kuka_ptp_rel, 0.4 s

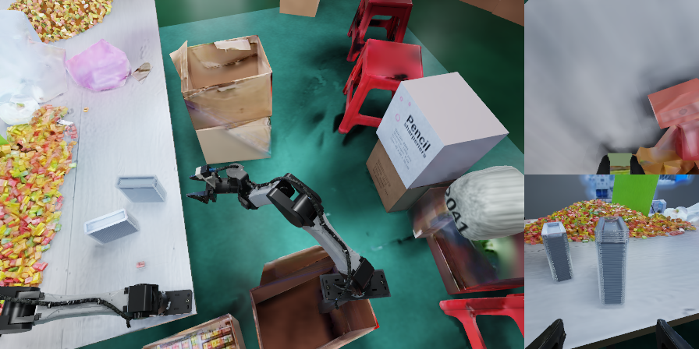R joints 45 146 89 55 -40 0, 368 207 99, 9 100 -3, 100 -9 -2, 70. L joints 95 149 132 -74 0 -62, -41 804 13, 1 0 -100, 39 92 0, 15. Camera -146 -20 990, 52 -3 -86, -9 -100 -2

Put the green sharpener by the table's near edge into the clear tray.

R: GRIP(70.4)
L: PTP_REL {A1 0.70, A2 -3.37, A3 -0.13, A4 -3.21, A5 0.00, A6 0.68}
L: GRIP(8.9)
